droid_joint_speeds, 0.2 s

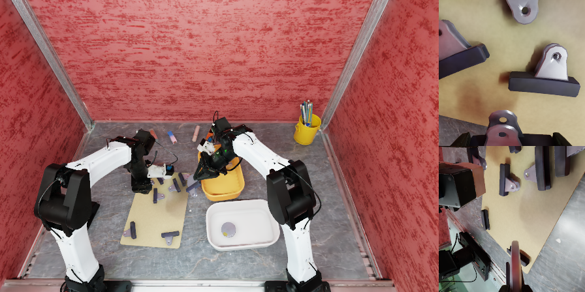R joints 28 120 103 -60 -45 19, 336 9 152, -20 68 -70, 18 -68 -71, 6. L joints -15 110 81 -57 -2 63, 355 213 67, 6 3 -100, -98 -20 -7, 58. Camera -128 -62 888, 63 0 -77, 0 -100 0

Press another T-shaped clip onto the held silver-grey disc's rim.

[0.05, 0.01, 0.00, 0.00, -0.05, -0.04, 1.00, 0.01, -0.03, 0.10, 0.12, 0.75, -1.77, 0.81]
